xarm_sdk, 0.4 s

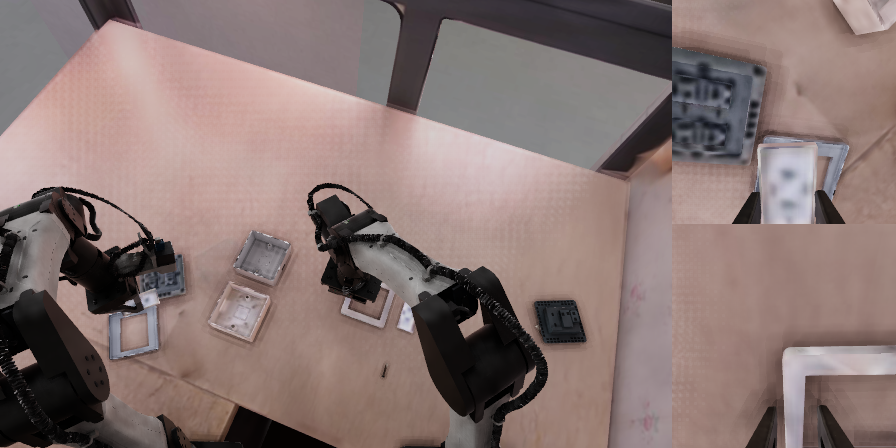R 299 -49 16, -2 -1 -100, -33 -94 2, 25. L 255 335 77, -11 -23 -97, -88 -44 20, 32. Camera 21 -5 839, 46 -1 -89, 2 -100 2
right.set_servo_cartesian([299.2, -48.7, 15.8, 178.9, 0.7, -19.3])
right.set_gripper_position(223)
left.set_servo_cartesian([254.8, 335.1, 77.2, 168.4, -8.7, -61.5])
left.set_gripper_position(286)

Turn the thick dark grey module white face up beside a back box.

right.set_servo_cartesian([294.7, -96.7, 79.6, 178.3, 2.7, -15.0])
right.set_gripper_position(230)
left.set_servo_cartesian([260.3, 206.4, 73.5, 172.7, -10.5, -47.7])
left.set_gripper_position(158)
